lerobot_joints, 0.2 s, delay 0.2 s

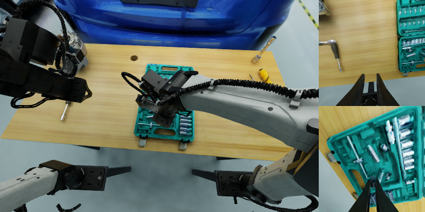R joints 52 109 79 -52 -3 -15, 225 -3 58, 3 14 -99, 92 -38 -3, 11. L joints -11 72 66 -65 0 -1, 263 260 182, 34 -6 -94, -17 -98 0, 25. Camera 56 -3 548, 42 3 -91, 3 -100 -1
{"right_j1.pos": 52.2, "right_j2.pos": 109.4, "right_j3.pos": 78.6, "right_j4.pos": -51.7, "right_j5.pos": -3.5, "right_j6.pos": -15.0, "right_grip.pos": 12, "left_j1.pos": -11.2, "left_j2.pos": 71.7, "left_j3.pos": 66.1, "left_j4.pos": -64.6, "left_j5.pos": -0.4, "left_j6.pos": -1.1, "left_grip.pos": 27}

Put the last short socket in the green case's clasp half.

{"right_j1.pos": 52.8, "right_j2.pos": 107.4, "right_j3.pos": 77.9, "right_j4.pos": -50.5, "right_j5.pos": -1.8, "right_j6.pos": -12.6, "right_grip.pos": 0, "left_j1.pos": -11.2, "left_j2.pos": 71.7, "left_j3.pos": 66.0, "left_j4.pos": -64.2, "left_j5.pos": -0.3, "left_j6.pos": -1.1, "left_grip.pos": 28}
